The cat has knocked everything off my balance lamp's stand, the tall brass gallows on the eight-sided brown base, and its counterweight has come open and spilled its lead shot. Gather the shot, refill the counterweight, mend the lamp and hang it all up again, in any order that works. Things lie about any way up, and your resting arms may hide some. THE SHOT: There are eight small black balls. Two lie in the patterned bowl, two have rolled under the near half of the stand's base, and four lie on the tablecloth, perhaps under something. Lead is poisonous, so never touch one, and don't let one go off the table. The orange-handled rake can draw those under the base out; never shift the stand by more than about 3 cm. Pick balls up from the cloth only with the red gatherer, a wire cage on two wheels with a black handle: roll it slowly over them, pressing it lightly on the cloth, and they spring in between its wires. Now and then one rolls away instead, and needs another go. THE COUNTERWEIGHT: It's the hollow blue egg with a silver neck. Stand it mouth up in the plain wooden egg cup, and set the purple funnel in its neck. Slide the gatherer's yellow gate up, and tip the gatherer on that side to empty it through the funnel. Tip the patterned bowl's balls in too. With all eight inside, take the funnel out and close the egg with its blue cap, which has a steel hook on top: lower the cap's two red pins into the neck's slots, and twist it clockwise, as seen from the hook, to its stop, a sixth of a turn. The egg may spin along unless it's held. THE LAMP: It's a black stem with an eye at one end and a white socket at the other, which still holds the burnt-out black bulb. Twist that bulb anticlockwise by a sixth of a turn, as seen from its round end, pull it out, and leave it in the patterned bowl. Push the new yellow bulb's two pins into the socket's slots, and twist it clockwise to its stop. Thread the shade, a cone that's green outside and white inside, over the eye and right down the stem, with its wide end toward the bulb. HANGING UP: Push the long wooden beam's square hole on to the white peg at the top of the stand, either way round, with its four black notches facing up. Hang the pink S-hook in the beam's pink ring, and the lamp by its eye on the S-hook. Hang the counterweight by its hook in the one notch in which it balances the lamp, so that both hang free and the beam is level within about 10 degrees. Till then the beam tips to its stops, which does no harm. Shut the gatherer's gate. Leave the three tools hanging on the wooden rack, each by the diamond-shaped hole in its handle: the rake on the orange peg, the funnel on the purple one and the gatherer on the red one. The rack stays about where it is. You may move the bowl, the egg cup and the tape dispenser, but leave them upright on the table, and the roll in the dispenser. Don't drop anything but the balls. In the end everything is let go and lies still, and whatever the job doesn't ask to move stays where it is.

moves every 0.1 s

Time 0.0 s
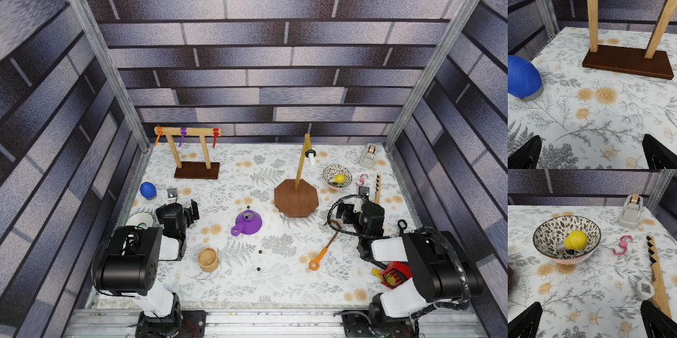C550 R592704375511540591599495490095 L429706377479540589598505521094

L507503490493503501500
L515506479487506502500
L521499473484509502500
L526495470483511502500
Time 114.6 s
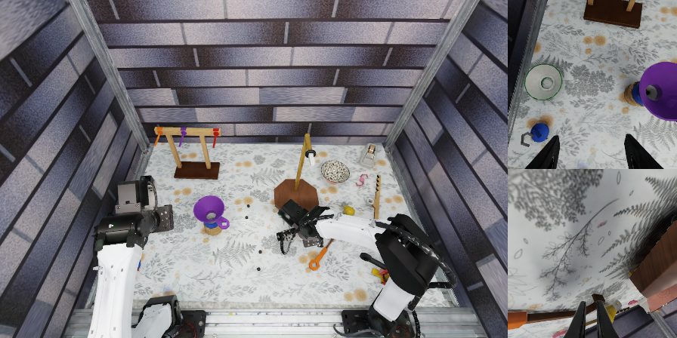C550 R551714351529585543476463590012 L430666341493582557599500512061

R484506487496474476500
R487502491498480482500
R490499495499486487500
R496495499500492492500
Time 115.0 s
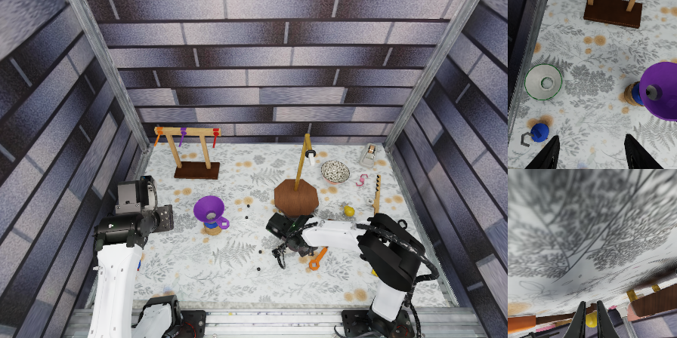C550 R546718347534583545454473584012 L430666341493582557599500512061

R499493502501496495500
R501492502501497496500
R501493502501498496500
R501493501501498497500
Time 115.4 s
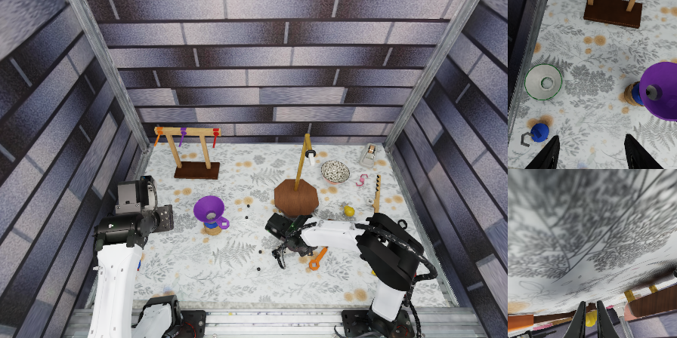C550 R546717347534582545452474584012 L430666341493582557599500512061

R500493501501498497500
R501494501501499497500
R500495500
R500497500
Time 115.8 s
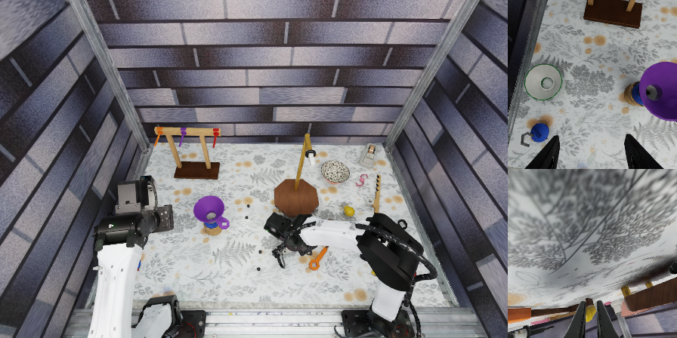C550 R546716347536581547450474583012 L430666341493582557599500512061

hold
hold
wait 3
R506498489496497499500
R512495477492494498500
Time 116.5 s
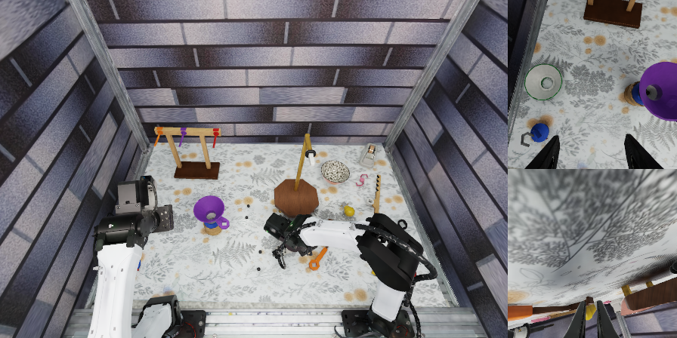C550 R547716346537581546449476583012 L430666341493582557599500512061

R517484459489490496510
R520473445486487494510
R516466444486486495519
R516466447485487495513
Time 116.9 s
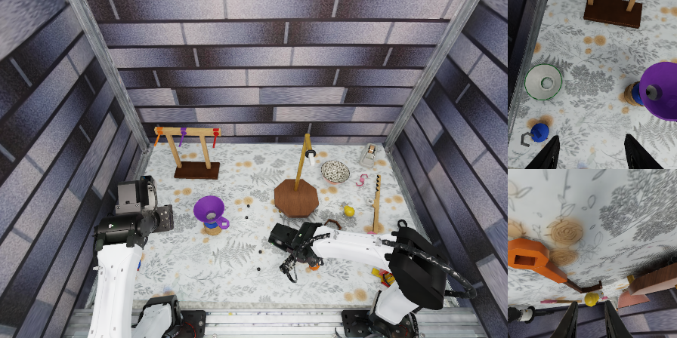C550 R549706334533583545438483576030 L430666341493582557599500512061

R516477456486487493517
R514484465486486492511
R511499479489489494506
R511511491490491496500
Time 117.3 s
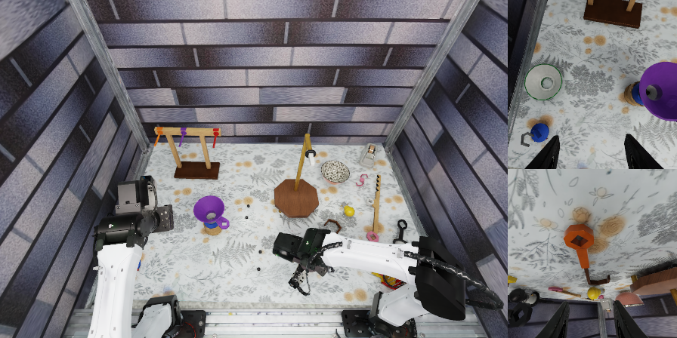C550 R551702325533585541428495569044 L430666341493582557599500512061

R510515497493495498500
R509517499495497499500
R505511500497499501500
R503508500497500502500
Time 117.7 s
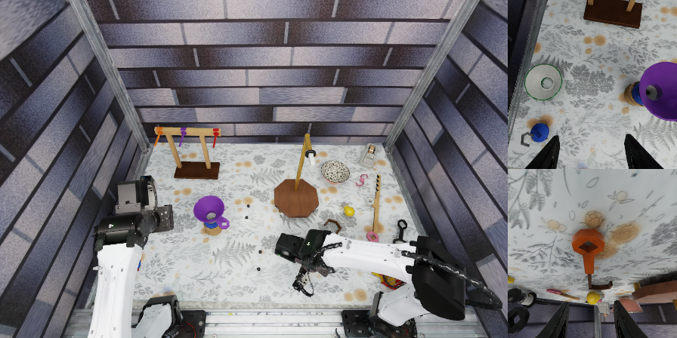C550 R553705325534585540425499566044 L430666341493582557599500512061

R503506498497500502500
R504506497497501501500
R504506497
R504505497
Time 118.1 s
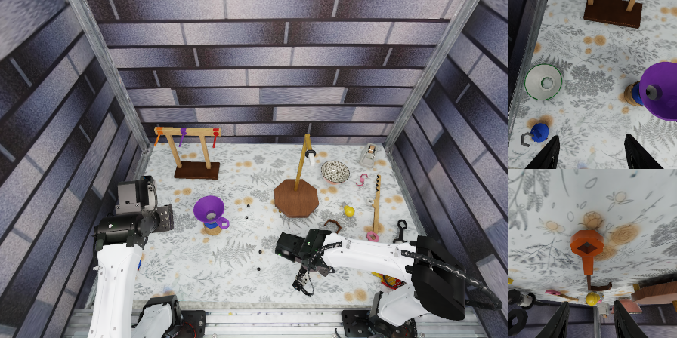C550 R553706325534586539425499566044 L430666341493582557599500512061

R503504497
R501502498
hold
hold
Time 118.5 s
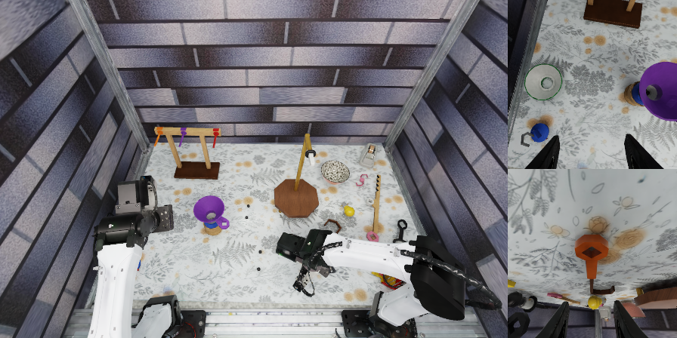C550 R553707325533587537425501566044 L430666341493582557599500512061

hold
hold
R502508507501499501500
R504517514502498501500
R509526518
